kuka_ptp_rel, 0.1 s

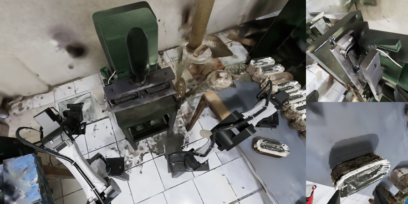R joints -61 105 88 -57 27 -45, 131 -618 143, -26 -44 -86, -27 -82 50, 39. L joints 38 47 69 -73 34 -56, 200 268 286, 75 -11 -65, 65 -8 76, 92. Camera -128 -48 984, 47 0 -88, -5 -100 -2

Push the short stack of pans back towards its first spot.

END
